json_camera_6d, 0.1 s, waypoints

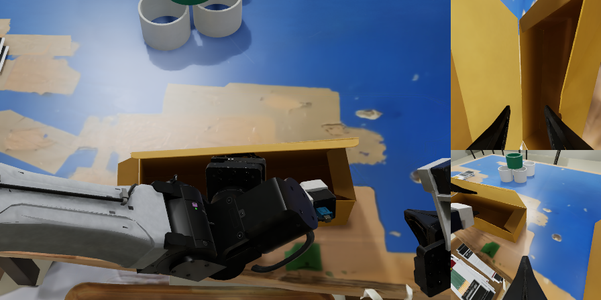R 227 83 687, -35 -36 87, 91 -36 22, 0. L 27 32 745, 17 -40 90, 4 92 40, 53. Camera 742, -1 -53 -85
{"right": {"position": [0.227, 0.083, 0.687], "rotation": [-0.232, -0.862, -0.451, 0.907, -0.359, 0.220], "gripper": 0.000}, "left": {"position": [0.027, 0.032, 0.745], "rotation": [0.984, 0.029, -0.176, 0.045, 0.915, 0.401], "gripper": 0.053}}

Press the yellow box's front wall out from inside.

{"right": {"position": [0.227, 0.084, 0.687], "rotation": [-0.229, -0.864, -0.448, 0.910, -0.354, 0.216], "gripper": 0.000}, "left": {"position": [0.028, 0.029, 0.743], "rotation": [0.980, 0.029, -0.195, 0.040, 0.940, 0.339], "gripper": 0.061}}
